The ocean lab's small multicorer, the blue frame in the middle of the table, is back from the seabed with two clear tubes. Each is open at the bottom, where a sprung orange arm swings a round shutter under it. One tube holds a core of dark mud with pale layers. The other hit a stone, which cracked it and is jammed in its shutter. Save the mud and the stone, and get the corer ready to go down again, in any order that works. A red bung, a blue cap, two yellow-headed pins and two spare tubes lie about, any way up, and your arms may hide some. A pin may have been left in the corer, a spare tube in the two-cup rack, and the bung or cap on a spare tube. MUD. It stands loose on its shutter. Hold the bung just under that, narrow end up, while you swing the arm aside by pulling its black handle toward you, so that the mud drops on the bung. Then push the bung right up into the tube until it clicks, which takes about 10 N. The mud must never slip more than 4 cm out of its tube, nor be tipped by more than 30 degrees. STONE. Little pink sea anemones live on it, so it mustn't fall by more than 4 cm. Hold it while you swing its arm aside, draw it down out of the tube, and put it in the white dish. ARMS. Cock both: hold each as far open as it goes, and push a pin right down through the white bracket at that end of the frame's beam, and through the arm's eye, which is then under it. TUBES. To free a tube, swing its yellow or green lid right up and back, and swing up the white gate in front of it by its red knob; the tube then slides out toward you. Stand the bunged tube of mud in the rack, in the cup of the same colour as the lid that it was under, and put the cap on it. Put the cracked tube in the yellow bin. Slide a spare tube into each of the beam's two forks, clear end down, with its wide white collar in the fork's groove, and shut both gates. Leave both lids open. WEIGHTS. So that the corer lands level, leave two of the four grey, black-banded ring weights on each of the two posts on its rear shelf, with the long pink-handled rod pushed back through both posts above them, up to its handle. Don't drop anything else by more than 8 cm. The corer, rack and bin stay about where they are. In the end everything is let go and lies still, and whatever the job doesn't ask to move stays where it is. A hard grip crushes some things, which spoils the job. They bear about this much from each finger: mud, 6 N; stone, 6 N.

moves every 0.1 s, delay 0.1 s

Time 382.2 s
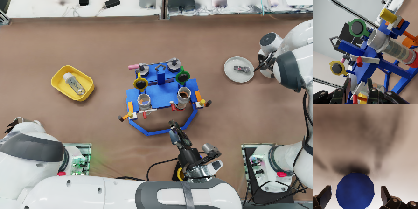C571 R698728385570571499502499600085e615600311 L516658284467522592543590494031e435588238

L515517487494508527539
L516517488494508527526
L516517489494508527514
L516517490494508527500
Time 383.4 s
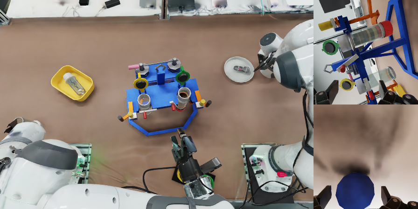C571 R698728385570571499502499600085e615600311 L519665278473517595466590474070e440594235

L518519502493507527500
L519520504493507527500
L520520506493507527500
L521521508492507527500
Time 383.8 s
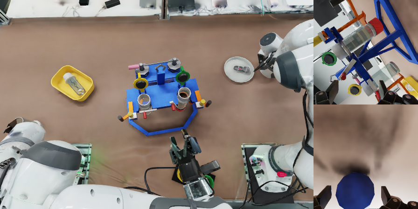C571 R698728385570571499502499600085e615600311 L520666278475515596442577473070e441595235

L521523509492507527500
L522524511491508527500
L523524513491508527500
L524524514491508527500
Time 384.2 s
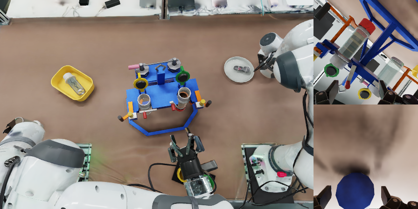C571 R698728385570571499502499600085e615600311 L522668280477515596423557473070e442596236

L523523516491508527500
L523523518490509527500
L524523520490509527500
L523523523490509526500
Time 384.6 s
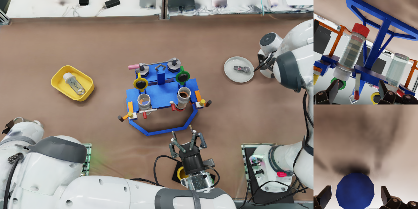C571 R698728385570571499502499600085e615600311 L526670284479516596409534475070e443597239

L522523525491509526500
L521523526491510525500
L518522520494508519500
L514521518495507514500
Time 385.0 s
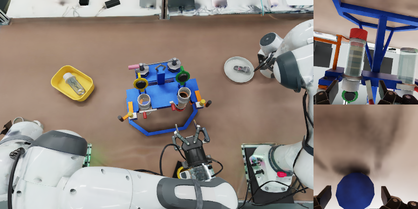C571 R698728385570571499502499600085e615600311 L529672291482519596403511479070e444597241

L511520517496506511500
L510520516497505509500
L509519515497505508500
L508518514497504506500
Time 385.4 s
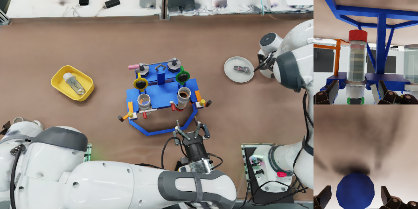C571 R698728385570571499502499600085e615600311 L530673295482519597402504481070e444597243

L508517513498504505500
L507516513498504504500
L507516514498503504500
L507516513498503503500
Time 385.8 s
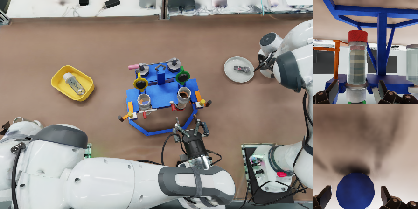C571 R698728385570571499502499600085e615600311 L530674297482519597402503482070e444597244

L507515511498503503500
L508514508498504503500
L508513506498504503500
L507513505498504503500
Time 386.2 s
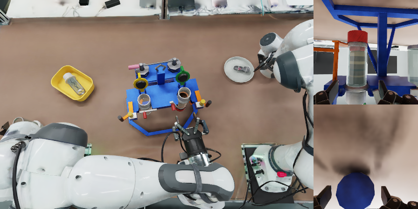C571 R698728385570571499502499600085e615600311 L530675299482520596402503482070e444597245

L507513505498503503500
L507512505498503503500
L507512505498503503500
L507512505498503503500
L507512505498503503500
L507512505498503503500
L506511505499503503500
L504508505
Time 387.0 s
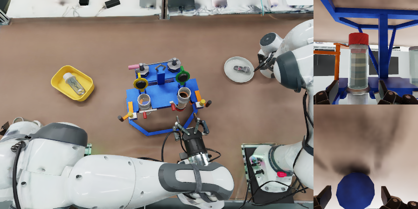C571 R698728385570571499502499600085e615600311 L531676299484521596401501484070e444597245

L503506503
L503504502
L503503501
L503503501
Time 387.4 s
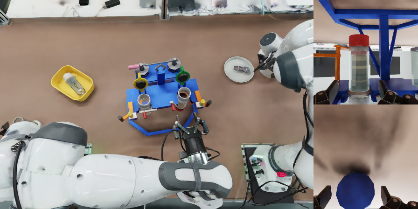C571 R698728385570571499502499600085e615600311 L531677300485521597401500484070e444597245

L503503501
L503503501
L503503501
L503503501
L502502500
L502501500
L502500499
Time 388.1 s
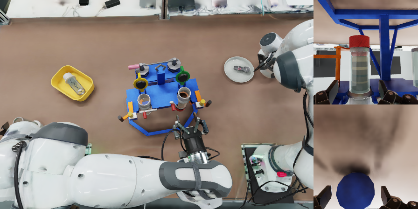C571 R698728385570571499502499600085e615600311 L531678300485521597401499485070e445597246

L502500499
L502500499
L502500499
L502500499
L502499499
L502499499
L502499499
L500501509
L499503519
L496505528
L494507534
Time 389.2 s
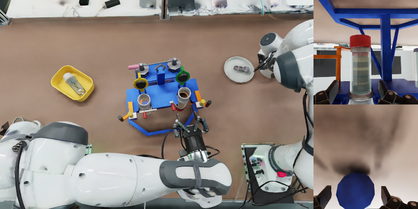C571 R698728385570571499502499600085e615600311 L532678304485520597401500485070e445597247

L491508534
L490508530
L490506524
L491504514
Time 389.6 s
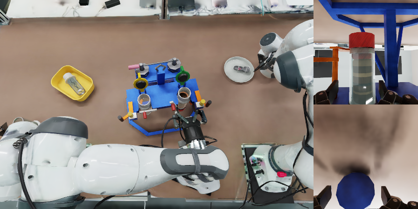C571 R698728385570571499502499600085e615600311 L531680314484520597401499484070e445598249

L492503510
L492502509
L492502509
L492502510
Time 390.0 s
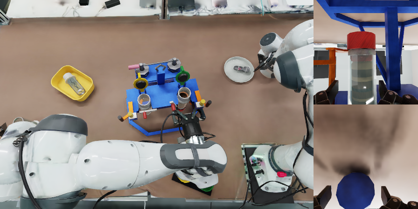C571 R698728385570571499502499600085e615600311 L531681316485520597401499484070e446598251

L492502511
L492503511
L492503511
L492502508
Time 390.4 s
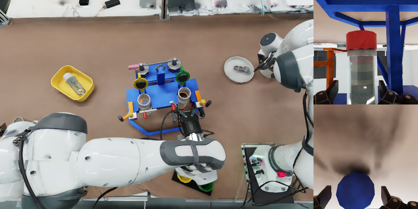C571 R698728385570571499502499600085e615600311 L530682319484520597401498485070e446598251

L492501505
L493501503
L494500503
L494500503
L494500503
L494500503
L494500503
L494500503
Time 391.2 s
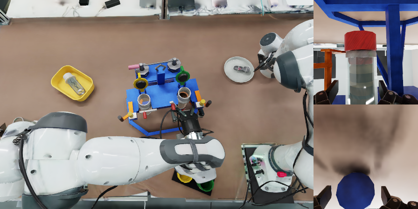C571 R698728385570571499502499600085e615600311 L530682320484520597401498485070e445597252

L495499502
L496498500
L497497497
L498498496
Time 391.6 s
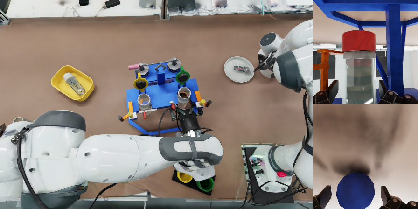C571 R698728385570571499502499600085e615600311 L529682322485520597401499485070e445597253

L498499495
L499499495
L499499495
L499499495
L499499495
L499499495
L499499496
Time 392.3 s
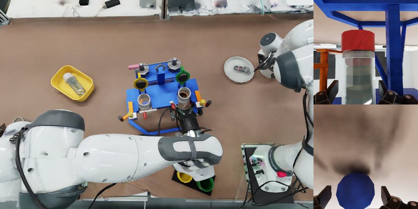C571 R698728385570571499502499600085e615600311 L529682321485521597401499485070e445596253

L499498497
L499498499
hold
hold
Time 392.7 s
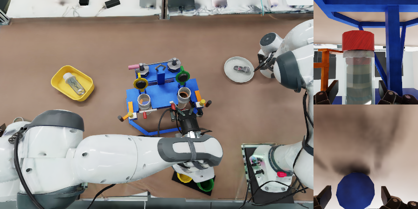C571 R698728385570571499502499600085e615600311 L529682320485521597401500485070e444596252

hold
hold
R500500500499500500460 L499500500500499500460
R500500500499500500460 L499500500500499500460
R500500500499500500460 L499500500500499500460
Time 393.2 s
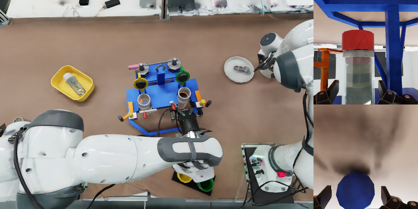C571 R698728385570571499502499600068e615600311 L529682320485521597401500485053e444596252

R500500500499500500460 L499500500500499500460
R500500500499500500460 L499500500500499500460
R500500500499500500460 L499500500500499500460
R500500500499500500460
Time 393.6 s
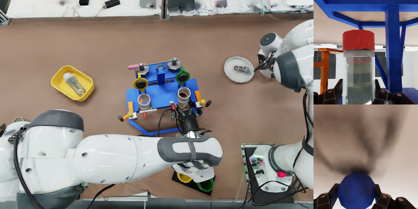C571 R698728385570571499502499600063e615600311 L529682320485521597401499485052e444596252

hold
hold
hold
hold
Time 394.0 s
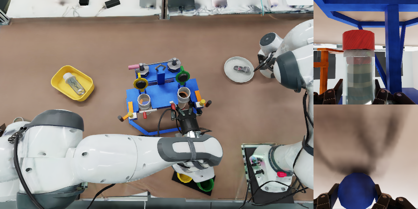C571 R698728385571571498502500600063e615600311 L529682321485521597401499485052e444596253

hold
hold
hold
hold
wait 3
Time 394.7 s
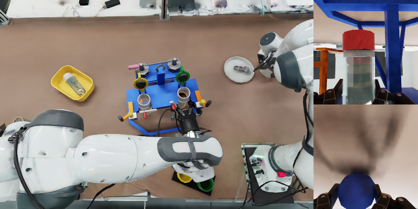C571 R698728385570571498502500600063e615599311 L528682321485521597401499485052e444596252

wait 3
R500491500 L502500493
R500482500 L504500487
R500475500 L505500481
R501470499 L505500477
R500471498 L506500474
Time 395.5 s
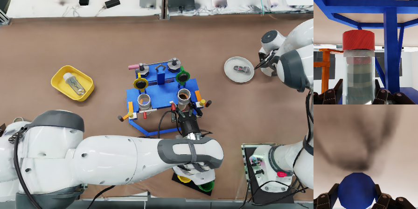C571 R698724386570572498502500600063e616597310 L529682317485522596401500484052e444596252

R499473496 L506500473
R499482494 L507500469
R499490492 L507500466
R499495492 L509501462501501500490
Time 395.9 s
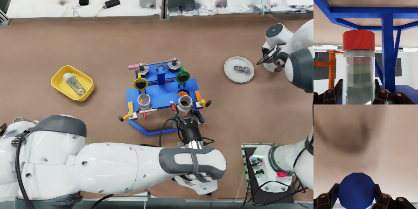C571 R698717387569572498503500600063e618593307 L530682308485522596401500485052e445597249

R500497493 L509501459
R500497494 L512501456501505500490
R501497495 L515502454501509500490
R501496495 L513502462501509500490
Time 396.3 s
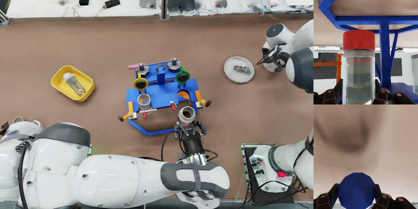C571 R698718386569572498503500600063e618593307 L532683295489522597401499488052e445598244

R501497496 L514500462502512500490
R501497497 L515499462502515500490
R501497497 L515499467503515499490
R501497497 L518497464503518499490
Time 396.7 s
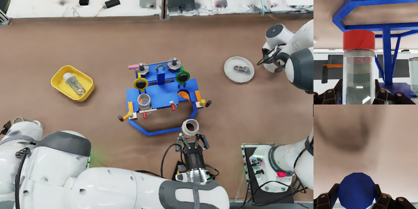C571 R698717386569572498503500600063e617592306 L535684283497523597400499497052e445598240

R501497497 L520496462502520499490
R501497498 L519494466502519499490
R501497498 L520491464502520499490
R500498498 L521488462502521499490
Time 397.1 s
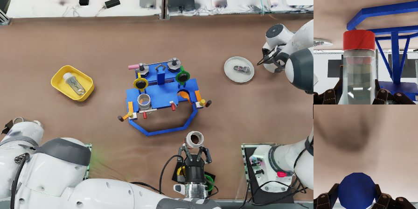C571 R698717385570572498503500600063e617592306 L540685271511522597401499511052e443598236

R500498499 L519488466501519500490
R501498499 L520486464501520500490
R501498499 L521485462502520500490
R501498499 L520486466502519500490
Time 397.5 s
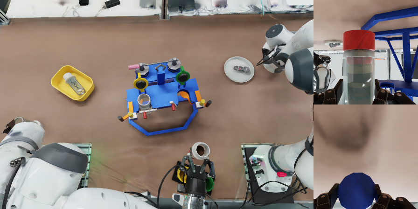C571 R698717385570572498503500600063e617592306 L545684260525522594403501526052e442597234

R501498499 L521485464502520501490
R501498499 L523485462502521502490
R501498499 L519486469502518502490
L519485468503518502490
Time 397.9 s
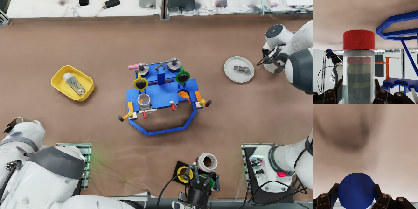C571 R698717385570572498503500600063e617592306 L551682249538522590408502539052e440595232

L520485466503519502490
L522487465503520502490
L521489464503521502490
L518492467503520502490
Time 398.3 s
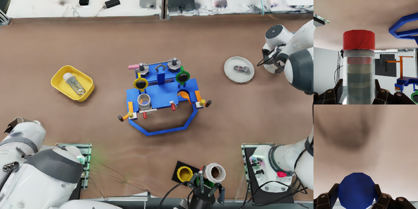C571 R698717385570571498502501600063e616592306 L557680239550522583414502551052e439595231

L515496470503519502490
L511503474503519502490
L508508476503518502490
L504514481503516501490
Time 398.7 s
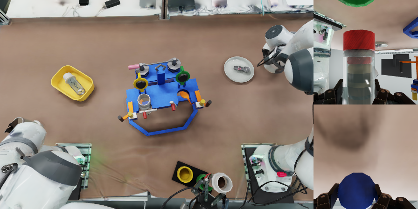C571 R698717385571571498502500600063e616592306 L561682232561522576422501563052e439595230

L501517485502514500490
L500514489502511500490
L501514491502509500490
L502512493502508500490
